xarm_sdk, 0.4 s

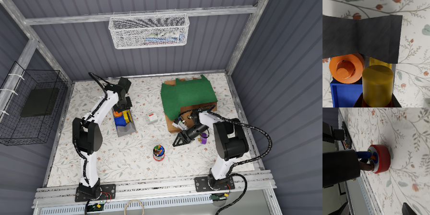R 198 -128 75, -35 79 -50, 31 -41 -86, 61. L 432 160 89, 17 6 -98, 28 -96 -1, 28. Camera -87 -37 962, 51 -2 -86, -7 -100 -1
right.set_servo_cartesian([197.9, -128.0, 75.1, -120.4, -5.6, 27.1])
right.set_gripper_position(555)
left.set_servo_cartesian([432.2, 160.0, 89.0, -179.2, -10.4, 16.1])
left.set_gripper_position(260)

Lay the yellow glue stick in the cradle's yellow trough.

right.set_servo_cartesian([197.7, -128.2, 74.9, -120.5, -5.6, 27.1])
right.set_gripper_position(547)
left.set_servo_cartesian([441.4, 158.9, 73.7, -179.9, -12.3, 15.8])
left.set_gripper_position(224)
